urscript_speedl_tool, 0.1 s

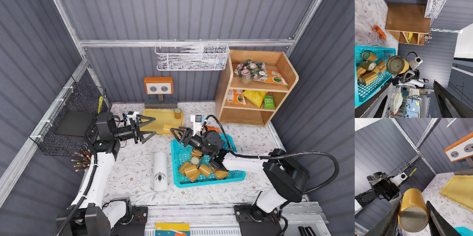R -18 596 424, -85 -14 51, 30 67 68, 49. L -111 551 406, 92 10 37, 6 -99 12, 78. Camera 873, -1 77 63, 100 1 0

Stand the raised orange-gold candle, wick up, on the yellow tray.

speedl(in_tool([0.000, 0.000, 0.000, 0.00, 0.00, 0.00]), a=5) # right
rq_move(237) # right
speedl(in_tool([0.000, -0.001, 0.027, 0.02, 0.02, 0.00]), a=5) # left
rq_move(33) # left
